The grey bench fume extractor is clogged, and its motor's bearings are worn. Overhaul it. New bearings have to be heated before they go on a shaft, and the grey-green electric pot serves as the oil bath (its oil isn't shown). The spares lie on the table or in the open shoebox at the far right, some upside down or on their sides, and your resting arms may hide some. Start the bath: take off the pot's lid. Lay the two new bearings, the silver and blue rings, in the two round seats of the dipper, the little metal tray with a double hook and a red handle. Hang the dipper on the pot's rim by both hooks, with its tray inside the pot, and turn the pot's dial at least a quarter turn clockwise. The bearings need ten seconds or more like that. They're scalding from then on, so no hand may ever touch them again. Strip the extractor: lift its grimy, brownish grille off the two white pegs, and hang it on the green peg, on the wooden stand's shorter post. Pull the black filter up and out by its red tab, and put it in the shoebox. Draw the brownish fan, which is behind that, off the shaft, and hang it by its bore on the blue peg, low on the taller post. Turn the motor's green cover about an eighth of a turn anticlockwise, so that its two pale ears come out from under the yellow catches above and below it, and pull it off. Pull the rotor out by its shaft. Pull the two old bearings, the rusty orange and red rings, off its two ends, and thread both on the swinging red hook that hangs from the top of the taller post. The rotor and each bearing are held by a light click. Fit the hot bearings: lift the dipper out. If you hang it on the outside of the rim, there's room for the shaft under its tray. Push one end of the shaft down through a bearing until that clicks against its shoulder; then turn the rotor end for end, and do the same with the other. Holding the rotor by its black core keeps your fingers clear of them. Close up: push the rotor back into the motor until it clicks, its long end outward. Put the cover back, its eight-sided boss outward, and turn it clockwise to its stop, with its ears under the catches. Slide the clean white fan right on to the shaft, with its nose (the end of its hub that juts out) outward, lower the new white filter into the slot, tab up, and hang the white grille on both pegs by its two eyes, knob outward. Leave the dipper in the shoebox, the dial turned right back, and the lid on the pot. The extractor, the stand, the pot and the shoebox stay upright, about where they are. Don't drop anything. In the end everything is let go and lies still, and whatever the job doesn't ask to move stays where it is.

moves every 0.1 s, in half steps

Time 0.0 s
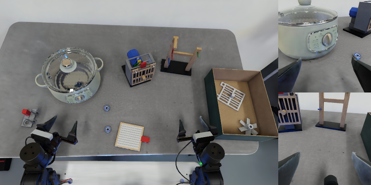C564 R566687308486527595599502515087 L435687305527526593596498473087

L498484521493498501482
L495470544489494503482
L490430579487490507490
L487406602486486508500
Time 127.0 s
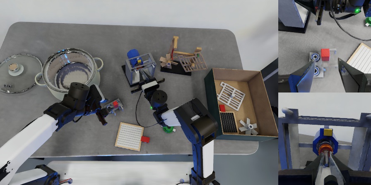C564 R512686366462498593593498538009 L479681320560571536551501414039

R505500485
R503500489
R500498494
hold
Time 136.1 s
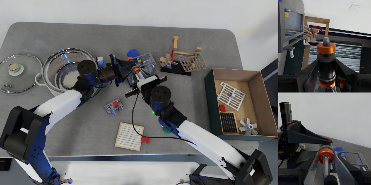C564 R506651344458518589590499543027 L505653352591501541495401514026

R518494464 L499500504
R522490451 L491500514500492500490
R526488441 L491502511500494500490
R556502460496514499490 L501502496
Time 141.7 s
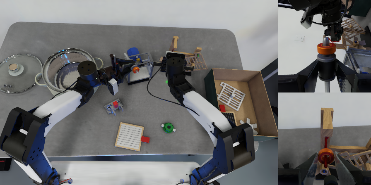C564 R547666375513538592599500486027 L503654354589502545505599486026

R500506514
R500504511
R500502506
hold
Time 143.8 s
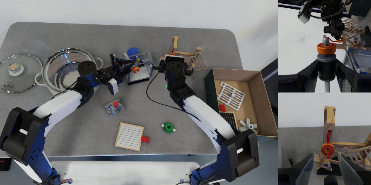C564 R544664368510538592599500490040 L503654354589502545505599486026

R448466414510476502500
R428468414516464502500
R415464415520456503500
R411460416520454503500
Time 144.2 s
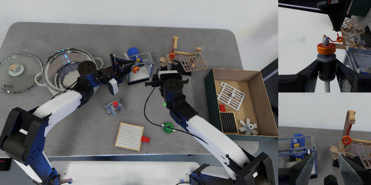C564 R531658352489530595599502512040 L503654354589502545505599486026

R411458416520456503500
R412460415520456503500
R425466425518460502500
R436470437517466503500
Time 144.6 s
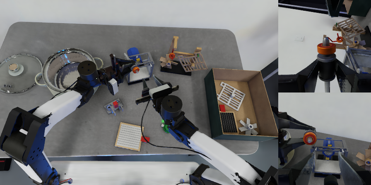C564 R516653337463519591593501538040 L503654354589502545505599486026

R455480474511480503500
R466488502507488502500
R480494519
R485494522
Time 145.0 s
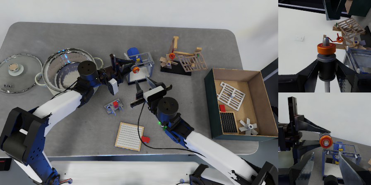C564 R509652336456516588590500544040 L503654354589502545505599486026

R493492513
R496492504
R500490500
R500492500
R500492500
R500492500
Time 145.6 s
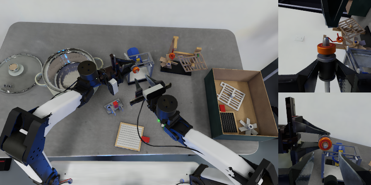C564 R509652338456516589590500544040 L503654354589502545505599486026

R500494500
R500496500
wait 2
R496494507500496500500
R493490513501490501500
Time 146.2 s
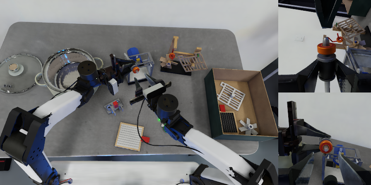C564 R508650338454514588589500546040 L503654354589502545505599486026

R487496518500492500500
R485506522
R484508524
R485510525
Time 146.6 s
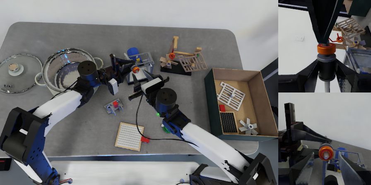C564 R506650343452514587588500548040 L503654354589502545505599486026

R487508521
R488506517
R493504510
R496504507
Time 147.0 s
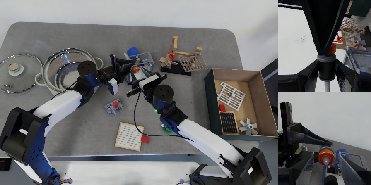C564 R505651346452514587588500548040 L503654354589502545505599486026

R499506504
R499506501
R499506501499500499460
R499506501499500499460
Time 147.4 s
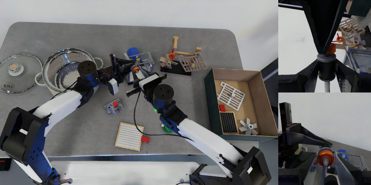C564 R505651346452514587588500548027 L503654354589502545505599486026

R499506501499500499474
R500506500499500499474
R500506500499500499474
R500504500
R500504500
R500504500
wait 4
R504502493
R507500485
R515498472
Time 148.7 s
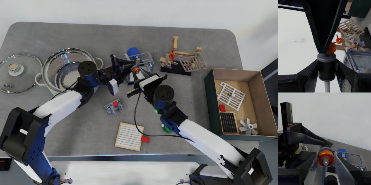C564 R506651344452515587588500548027 L504654353590502543505599486026

R519496465 L497498506
R546504467494510500490 L491498514501494499490
R570512471489522500490 L486500520501490499490
R608524499480544497490 L484492498486498491490
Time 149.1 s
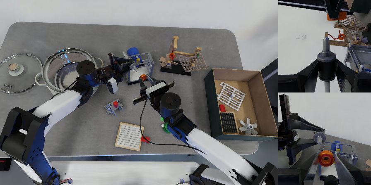C564 R514653339459520589591500542027 L502653356588501547507599487026

R630524522476556498490 L485490479469506483490
R631524555476564498490 L464478468445506469490
R616520574479564498490 L448470461429504458490
R591514582486556500490 L443466458420504452490
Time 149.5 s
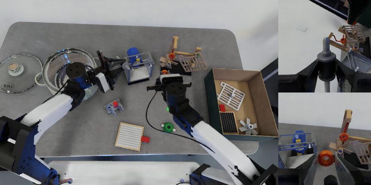C564 R536658350496535594600499504027 L494648351587498549526586456026

R574510579489546500490 L444466457417506449490
R546504562496528501490 L443466458416506451490
R526504547500516503490 L443466458416506451490
R512504536503508503490 L451472461424506456490
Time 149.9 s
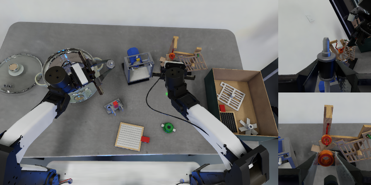C564 R544662361512541591599497488027 L482640345586495551548545425026

R507500533504504504490 L460482467433506462490
R504490521506502503490 L475492474451508472490
R500486511506500503490 L486496480466506482490
R499484504506500503490 L497502486482506493490
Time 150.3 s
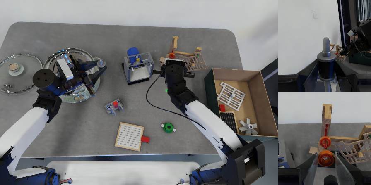C564 R545663364513541590599498487027 L476637341585494552553515416026

R499486504506500503490 L502504490492506497490
R499488504506502503490 L504506493496506501490
R500486503506502503490 L506506492499506501490
R500490503 L506506492
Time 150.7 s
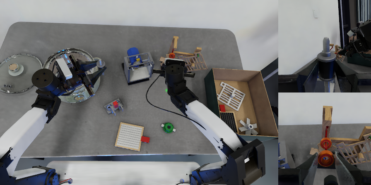C564 R545662364513540591599498487027 L476637341585495552552512416026

R501494501 L506504492
R501494501 L504504493
L503502497
hold
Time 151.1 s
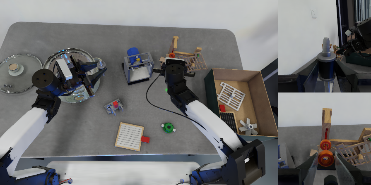C564 R545661364513539591599499486027 L477638340586495551551512415026

hold
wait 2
R501500504496500501490
R503498509493500501490
R503504511494498503490
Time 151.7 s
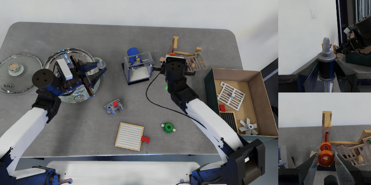C564 R545660365513540591599499486027 L477638340586495550551512415026

R500514511
R500516514
R501510516
R500504511
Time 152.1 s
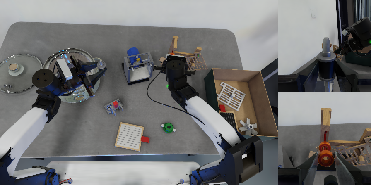C564 R546662367513541590599499486027 L477638340586495550551512415026

R497504511
R497506514
R500508517
R501508516
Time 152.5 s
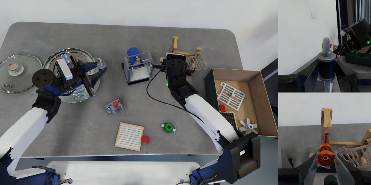C564 R546663370513541590599500486027 L477638340586495550551512415026

R500508517
R500508517
R500508517
R500508517
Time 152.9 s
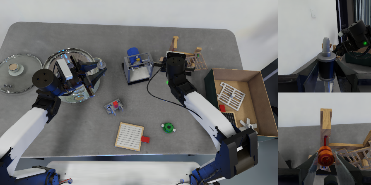C564 R547664372513541590599500486027 L477638340586495550551512415026

R498508516
R498508513
R500506508
R499504504
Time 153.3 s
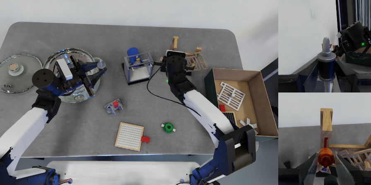C564 R547665374513541590599500486027 L477638340586495550551512415026

R497502503
R497502503
R497502503
R499504501
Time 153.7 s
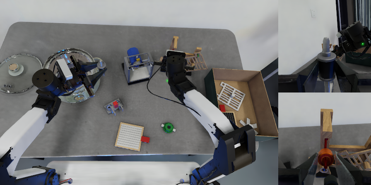C564 R547664374512541590599500486027 L477638340586495550551512415026

hold
hold
hold
hold
R500504500500500500514
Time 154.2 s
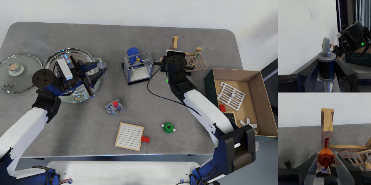C564 R547665375512541590599500487027 L477638340586495550551512415026

R500506500500500500514
R500504500499500499512
R500504500
hold
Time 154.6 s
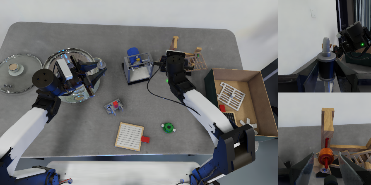C564 R546665375512541590599500487039 L477638340586495550551512415026

hold
hold
hold
R498492477 L483500486
R495482455 L467500471
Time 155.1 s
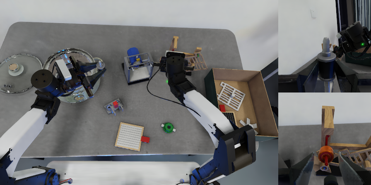C564 R546665372512542590599499487039 L475637339586495550551513415026

R480472430497498500500 L447502457
R466470419493494498500 L440504449
R436488414480482497500 L454504461
R417502414472474494500 L471502473
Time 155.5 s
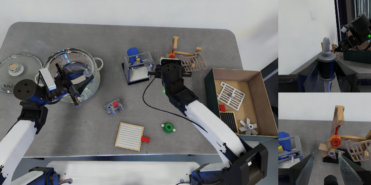C564 R537660358505548588600496496039 L466637331586495550550514415026

R405512414466470494500 L487504487
R404514412466468494500 L494504494
R405520411466468494500 L497504497
R407528412466468494500
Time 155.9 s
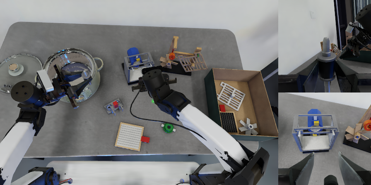C564 R517661342490565576598493519039 L465637330587495550550513414026

R407538412466470494500
R407540415466470494500
R408544416468470495500
R411546416468472495500
